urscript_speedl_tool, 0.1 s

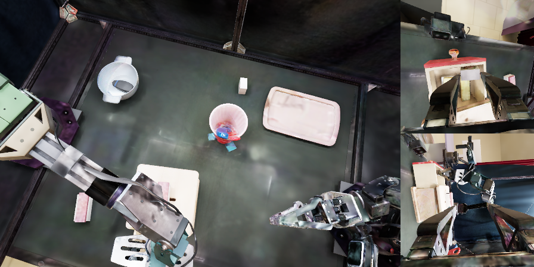R 146 497 3, -97 1 -24, -1 -100 0, 58. L -118 616 -77, -33 89 -32, -94 -31 12, 36. Camera 723, 0 94 33, 100 0 0

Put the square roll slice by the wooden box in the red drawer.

speedl(in_tool([0.000, 0.000, 0.000, 0.00, 0.00, 0.00]), a=5) # right
rq_move(15) # right
speedl(in_tool([-0.014, -0.014, 0.043, 0.00, 0.00, 0.00]), a=5) # left
rq_move(152) # left
